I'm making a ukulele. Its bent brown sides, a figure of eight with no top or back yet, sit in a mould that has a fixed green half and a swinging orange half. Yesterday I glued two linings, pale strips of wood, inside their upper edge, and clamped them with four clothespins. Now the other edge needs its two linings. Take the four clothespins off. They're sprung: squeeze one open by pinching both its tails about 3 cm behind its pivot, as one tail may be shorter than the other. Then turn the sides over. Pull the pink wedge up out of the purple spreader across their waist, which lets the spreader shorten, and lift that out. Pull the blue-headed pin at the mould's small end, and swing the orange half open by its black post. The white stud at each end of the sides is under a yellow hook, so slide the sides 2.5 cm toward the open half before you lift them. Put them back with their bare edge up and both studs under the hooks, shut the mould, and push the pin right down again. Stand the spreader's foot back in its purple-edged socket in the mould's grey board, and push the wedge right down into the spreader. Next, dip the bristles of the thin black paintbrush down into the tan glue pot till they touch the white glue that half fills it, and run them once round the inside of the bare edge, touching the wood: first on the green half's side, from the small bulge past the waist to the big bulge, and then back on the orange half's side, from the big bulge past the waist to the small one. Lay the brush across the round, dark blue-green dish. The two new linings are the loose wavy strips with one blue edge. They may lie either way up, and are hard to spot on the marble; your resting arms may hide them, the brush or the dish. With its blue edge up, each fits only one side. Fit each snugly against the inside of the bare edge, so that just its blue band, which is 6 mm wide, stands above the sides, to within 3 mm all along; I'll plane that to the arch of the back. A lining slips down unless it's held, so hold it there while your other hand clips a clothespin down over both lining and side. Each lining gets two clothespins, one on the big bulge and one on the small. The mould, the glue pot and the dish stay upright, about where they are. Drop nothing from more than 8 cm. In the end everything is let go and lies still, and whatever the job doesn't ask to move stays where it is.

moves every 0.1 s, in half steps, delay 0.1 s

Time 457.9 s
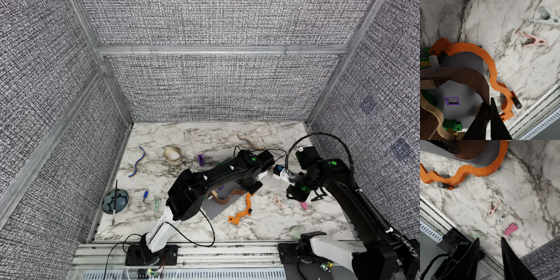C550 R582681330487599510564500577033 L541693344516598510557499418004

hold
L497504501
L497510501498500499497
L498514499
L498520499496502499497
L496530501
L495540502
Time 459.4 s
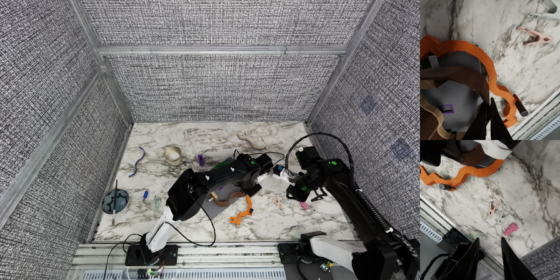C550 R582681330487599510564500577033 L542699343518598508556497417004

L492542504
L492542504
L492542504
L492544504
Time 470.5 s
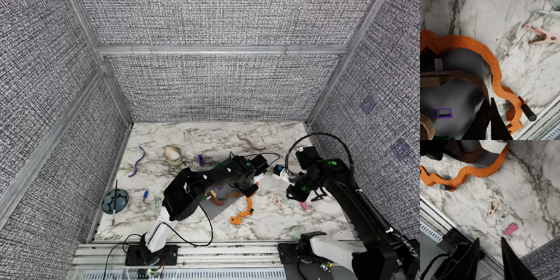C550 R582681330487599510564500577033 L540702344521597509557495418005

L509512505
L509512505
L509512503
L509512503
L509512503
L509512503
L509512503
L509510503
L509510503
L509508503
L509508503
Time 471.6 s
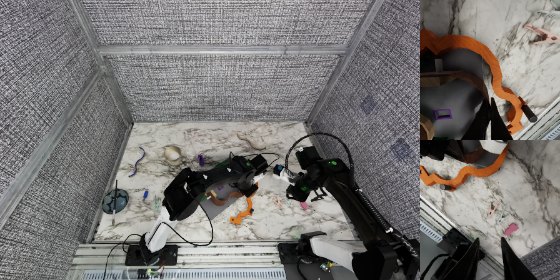C550 R582681330487599510564500577033 L540703344521597508557495418005

L509508503
L509508503
L509508503
L509508503
L508508503
L509508503
L509508503
L509502503
L509498503
L509496503
L511494504
L514492503
L516492503
L516492503
L514492503
L503492497
L504492495
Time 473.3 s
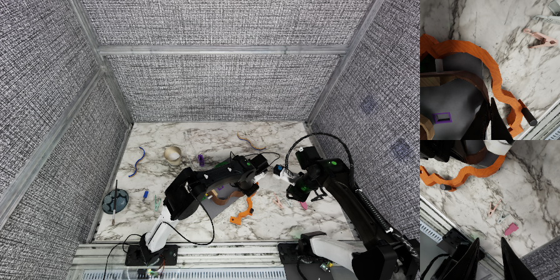C550 R582681330487599510564500577033 L541703345522597509557494418005

L504492495
L504492495
L503492497
L503492497
L503492497
L503492497
L503492497
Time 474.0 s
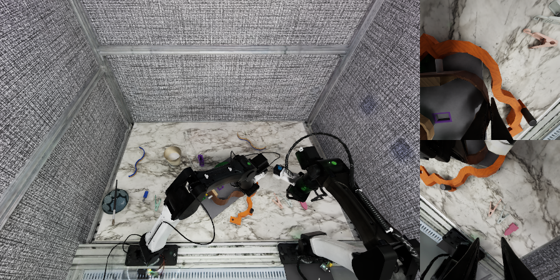C550 R582681330487599510564500577033 L541703345522597508557494418005

L503494497
L501494498
L500494500
L500494500
L500494500
L500494500
L499494502
L499494502
L499494502
L500496500
L500496500
L500496500
L499496502
L499498502503500497496
L499498502504500495496
L500498500505500491496
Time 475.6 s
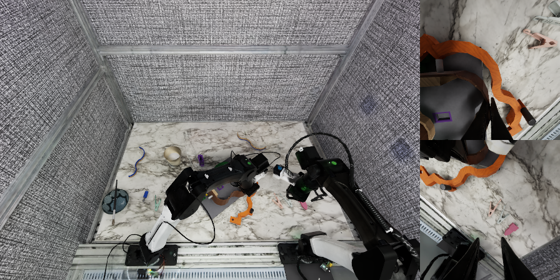C550 R582681330487599510564500577033 L542702345522597508557494418005

L498500499506500489496
L500500500506500489496
L500500500506500489496
L501500498504500489496
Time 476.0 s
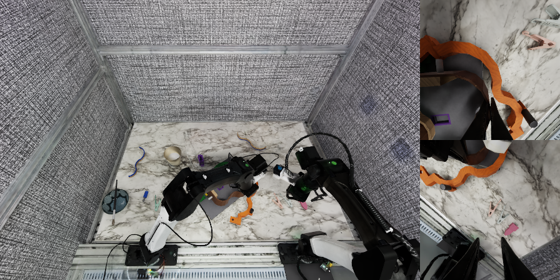C550 R582681330487599510564500577033 L541703345526596511557494418005

L501500498504500489496
L501500498504500489496
L501498496504500489496
L501498496504500489496
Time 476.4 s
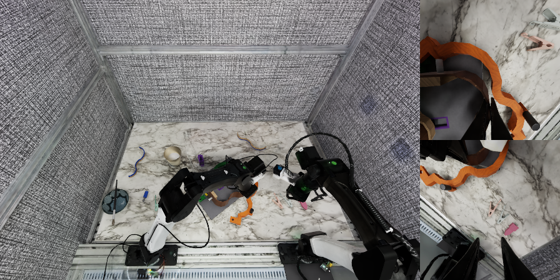C550 R582681330487599510564500577033 L541704345530594514557494418005

L501498496504500489496
L501498496502500488496
L501498496502500488496
L501496496501500490496
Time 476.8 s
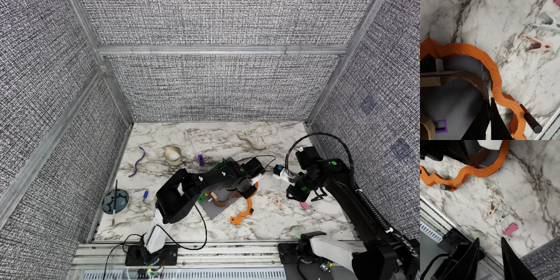C550 R582681330487599510564500577033 L541704345534593516557494418005

L501496496501500492496
L502496494498500493496
L501496496
L499496496
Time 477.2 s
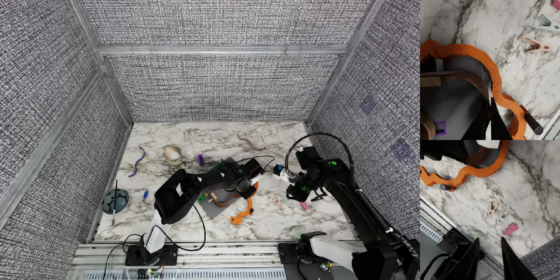C550 R582681330487599510564500577033 L541704345535592517557493418005

L499496496
L499496496
L499498496
L499500496
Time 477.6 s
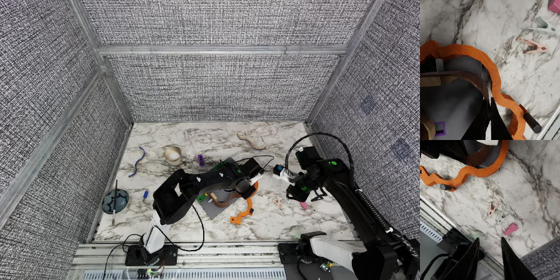C550 R582681330487599510564500577033 L541704345537591517557492418005

L499500496
L499500496
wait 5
L499504497499500502509
L497506497
L493506502
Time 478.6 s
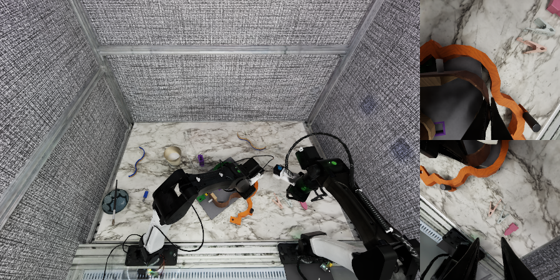C550 R582681330487599510564500577033 L542703345537591516556491418005

L489508507
L485508512
L479508518
L474508527
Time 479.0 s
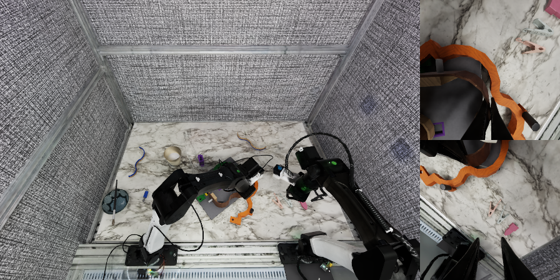C550 R582681330487599510564500577033 L541703345539591515556489418005

L470510532502500505500
L466512537506500508500
L466512537508500509500
L470510532508500509500
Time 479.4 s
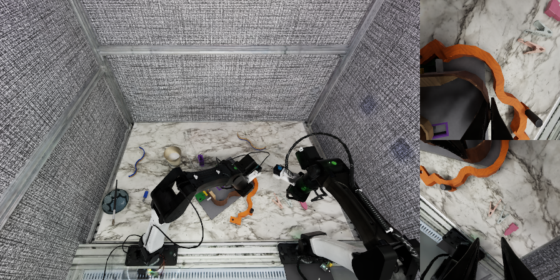C550 R582681330487599510564500577033 L540703347541590512555486418005

L469510536508498509500
L467510540508496509500
L469510540509496510500
L468512544509494510500
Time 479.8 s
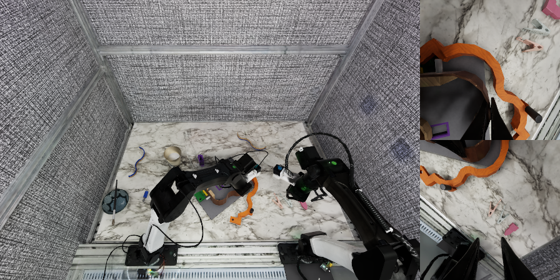C550 R582681330487599510564500577033 L539703347542590510553484417005

L465512547511494510500
L467512548511494510500
L467514546513492511500
L469514547513492513500
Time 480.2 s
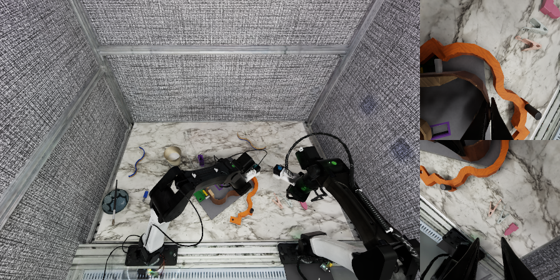C550 R582681330487599510564500577033 L539703347542590508552483416006

L469514547513490511500
L471514547513490511500
L471514547513490511500
L472514543513490511500
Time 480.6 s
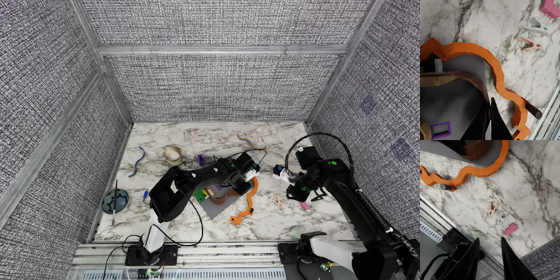C550 R582681330487599510564500577033 L538703348542590509552484416006

L477512536511492510500
L486512523509494510500
L489514509505498510500
L490512503501498509500
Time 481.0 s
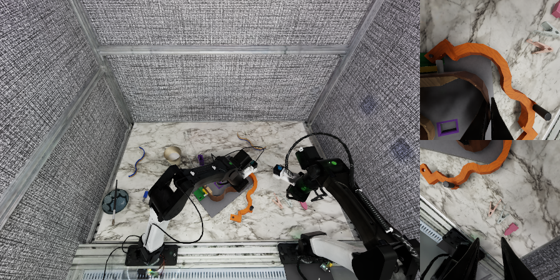C550 R582681330487599510564500577033 L536703353540590515555489417006

L492510499500500506500
L496508494
L499504489
L508504477490502499500
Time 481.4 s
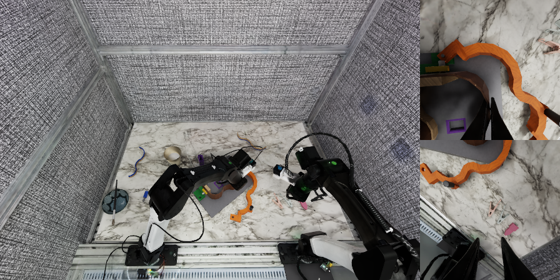C550 R582681330487599510564500577033 L534704356537591520557495418005

L509504474490504499500
L509504474490504499500
L508504477492502499500
L505504480492502499500
L504504482492502499500
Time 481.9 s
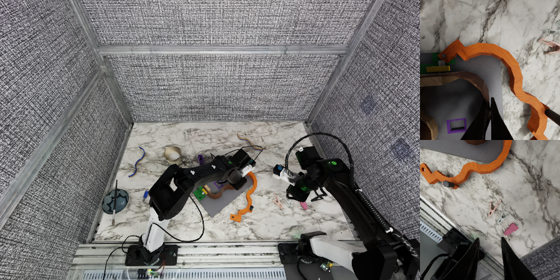C550 R582681330487599510564500577033 L534704356537591519557494418005

L503504484494500500500
L502502488
L501502492
L499502496
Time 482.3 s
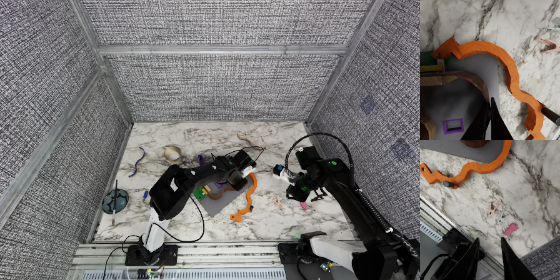C550 R582681330487599510564500577033 L535704354537591517556492417005

hold
hold
hold
L497500503
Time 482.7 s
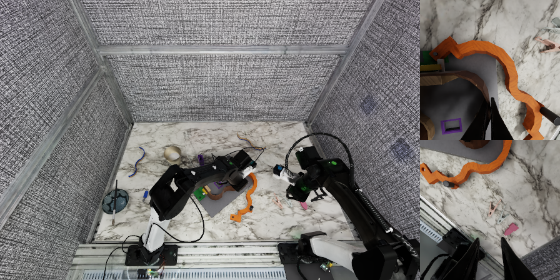C550 R582681330487599510564500577033 L535704354537591517556492418005

L496500505
L496500507500496500500
L494500511
L494500513500494500500
L495500513500494500500
L497500509
L497500509
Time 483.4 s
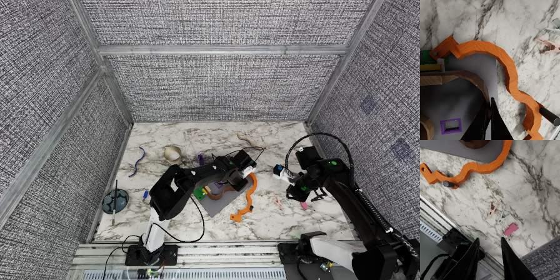C550 R582681330487599510564500577033 L535704354537591517558491419005

L495500509
L495500509
L495500509
L495500509
L496500507
L497500508
L496502505
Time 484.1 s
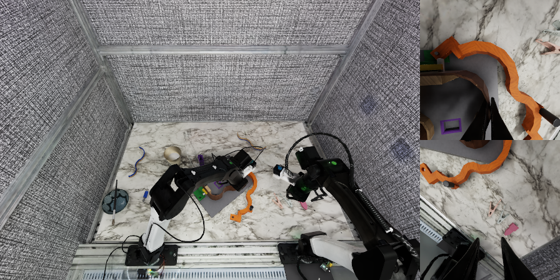C550 R582681330487599510564500577033 L535704354537591517558491419005

L496502505
L497502503
L497502503
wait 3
L497502501499500502521
L500502500499500502521
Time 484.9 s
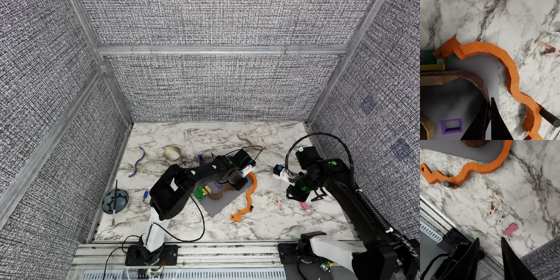C550 R582681330487599510564500577033 L534704355537591517559491420013

L502500501500500500513
L509494499
L513488500
L512488502
